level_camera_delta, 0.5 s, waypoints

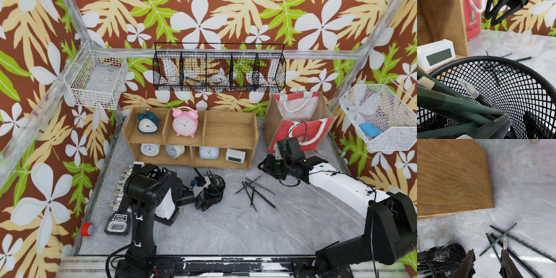R 232 754 472, -37 80 47, 84 51 -20, 30. L 30 825 406, 92 19 35, 35 -1 -94, 83. Camera 872, 1 77 64, 100 -1 0

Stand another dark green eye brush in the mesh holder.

R501557509443553514501 L500500500500500500494
